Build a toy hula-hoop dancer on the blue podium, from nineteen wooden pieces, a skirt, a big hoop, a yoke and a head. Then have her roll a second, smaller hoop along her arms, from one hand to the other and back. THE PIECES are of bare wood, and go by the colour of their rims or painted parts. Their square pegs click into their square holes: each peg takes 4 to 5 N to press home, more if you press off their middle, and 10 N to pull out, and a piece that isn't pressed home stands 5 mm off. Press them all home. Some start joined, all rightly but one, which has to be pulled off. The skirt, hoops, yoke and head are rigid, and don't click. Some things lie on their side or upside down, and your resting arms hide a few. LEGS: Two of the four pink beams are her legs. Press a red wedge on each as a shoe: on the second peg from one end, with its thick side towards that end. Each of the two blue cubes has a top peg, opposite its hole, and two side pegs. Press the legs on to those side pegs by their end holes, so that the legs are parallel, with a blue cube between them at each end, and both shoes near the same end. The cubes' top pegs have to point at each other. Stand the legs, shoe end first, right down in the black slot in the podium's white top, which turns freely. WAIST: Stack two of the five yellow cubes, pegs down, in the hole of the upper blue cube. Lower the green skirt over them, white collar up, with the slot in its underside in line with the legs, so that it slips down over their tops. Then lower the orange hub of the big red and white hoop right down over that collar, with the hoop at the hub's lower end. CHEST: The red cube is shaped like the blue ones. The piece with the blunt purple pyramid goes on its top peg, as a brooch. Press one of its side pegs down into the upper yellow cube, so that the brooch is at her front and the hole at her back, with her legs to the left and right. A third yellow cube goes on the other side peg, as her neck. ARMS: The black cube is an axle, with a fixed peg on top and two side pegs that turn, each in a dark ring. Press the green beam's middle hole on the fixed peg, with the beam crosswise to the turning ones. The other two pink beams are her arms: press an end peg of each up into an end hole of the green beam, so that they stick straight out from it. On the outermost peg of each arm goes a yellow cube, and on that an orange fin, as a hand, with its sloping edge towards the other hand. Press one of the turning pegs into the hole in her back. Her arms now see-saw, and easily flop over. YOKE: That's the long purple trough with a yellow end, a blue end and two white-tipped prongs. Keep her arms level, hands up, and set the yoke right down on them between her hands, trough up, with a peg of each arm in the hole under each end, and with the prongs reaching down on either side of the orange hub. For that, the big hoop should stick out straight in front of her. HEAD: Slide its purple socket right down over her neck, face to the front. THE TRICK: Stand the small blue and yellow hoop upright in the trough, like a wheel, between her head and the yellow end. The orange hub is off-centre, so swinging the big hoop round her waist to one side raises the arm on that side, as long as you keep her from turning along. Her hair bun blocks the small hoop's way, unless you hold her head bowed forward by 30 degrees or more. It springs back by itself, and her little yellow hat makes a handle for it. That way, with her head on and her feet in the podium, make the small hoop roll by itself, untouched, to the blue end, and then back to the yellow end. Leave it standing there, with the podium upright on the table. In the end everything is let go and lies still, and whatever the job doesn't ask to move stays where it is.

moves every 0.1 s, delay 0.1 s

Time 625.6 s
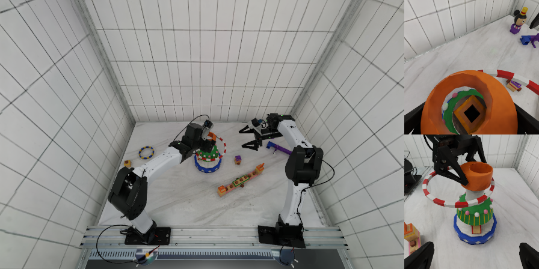C550 R547667386405532503503500600091 L506670384552554566579500438079

hold
L500499498
L500500499
hold
L500500500500500500490
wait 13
L501497498501501500490
L502494496501502499490
L501494496
R499500500 L502492494502503499490
L502489493503504499490
L502488492503504499490
L502486491504505498490
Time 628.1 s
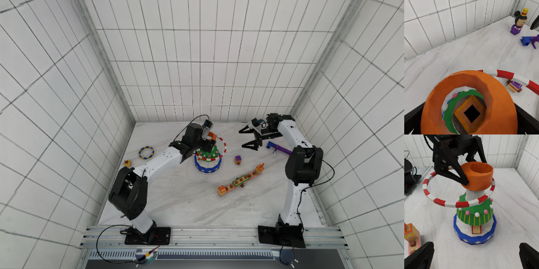C550 R547667386405532503503500600091 L506670384552554566579500439079

R499501499 L503483489504506498490
L503482489504506498490
L502482489504505498490
L502482490504505497490
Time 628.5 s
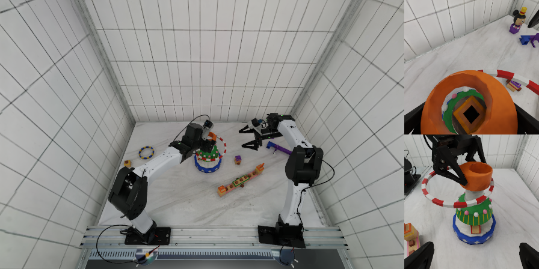C550 R547667386405532504504499600091 L506670383552554566578501437079

R499501498 L502482490504504497490
R499501498 L502483491504504497490
L502483491504504497490
L502483491504504497490
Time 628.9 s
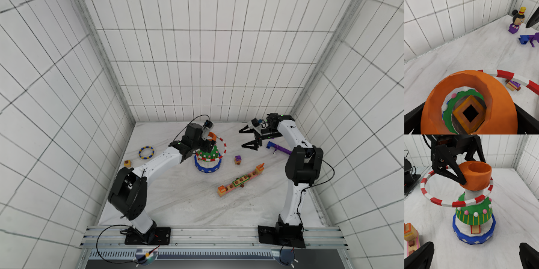C550 R547667387405532504504499600091 L506670383553554566578501437079

L502483491504504497490
L502483491504504497490
L502483491504504497490
L502485493504503497490
R500498499 L502490496503502498490
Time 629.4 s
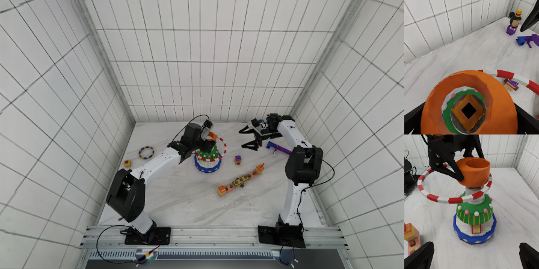C550 R547668386405532503504500600091 L506667382555552566576501436079

R500498499 L502497499
R500498499 L503501500
R500498500 L503501500
R500497500 L503501500
R500497500 L502500501
R500497500 L502500501
R500497500 L502499501
R500497500 L502499502
R500497500 L502499501
R500497500 L502500501
R500497500 L502500501
R500498500 L502505501500500500490
R500498500 L502509501
